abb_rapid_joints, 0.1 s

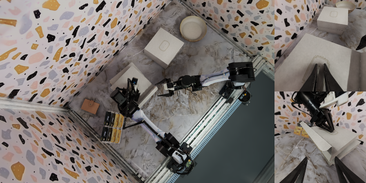R joints 42 112 51 49 -8 -3, 375 61 128, 63 75 -19, 77 -64 5, 69. L joints -5 127 110 -45 43 53, 505 138 147, 27 -72 -64, -94 -34 -2, 16. Camera 367 282 1164, 10 -13 -99, -79 -62 0
T_ROB_R: MoveAbsJ [41.8,112.5,51.1,49.4,-8.2,-3.5], vmax, fine, tool0;
T_ROB_R: g_MoveTo 69.0;
T_ROB_L: MoveAbsJ [-5.4,127.0,110.5,-45.5,43.0,53.3], vmax, fine, tool0;
T_ROB_L: g_MoveTo 16.0;

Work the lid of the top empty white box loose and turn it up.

T_ROB_R: MoveAbsJ [41.4,112.4,51.6,50.3,-7.1,-3.5], vmax, fine, tool0;
T_ROB_R: g_MoveTo 70.0;
T_ROB_L: MoveAbsJ [-5.5,128.4,111.1,-47.3,42.6,53.4], vmax, fine, tool0;
